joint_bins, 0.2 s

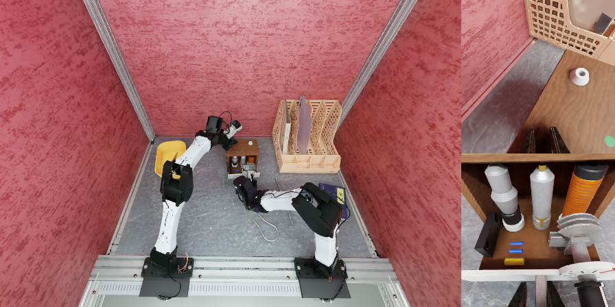R joints 50 113 58 17 37 26, 385 -8 73, 87 9 -49, 10 -100 0, 19. L joints -18 133 120 -31 27 26, 558 38 166, 47 -63 -62, -82 -57 -3, 17. Camera -119 63 891, 63 -1 -77, 0 -100 1

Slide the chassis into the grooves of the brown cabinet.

129 128 126 139 132 126 49 128 128 127 129 128 127 44
